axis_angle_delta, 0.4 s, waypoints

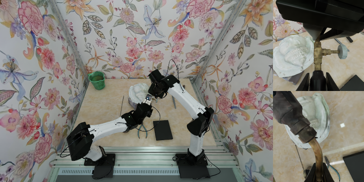R 377 -60 253, 41 14 -90, -37 -88 -30, 10. L 306 -21 228, 83 -41 -39, -46 -89 -5, 25. Camera -133 61 901, 64 0 -77, 0 -100 0

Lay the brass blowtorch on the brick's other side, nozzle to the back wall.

right position: -0.4 -0.1 0.8; rotation: 0.22 -0.25 0.94 0.2; gripper: 4.7
left position: 0.0 0.3 -0.5; rotation: 0.86 0.34 0.39 1.3; gripper: 0.0
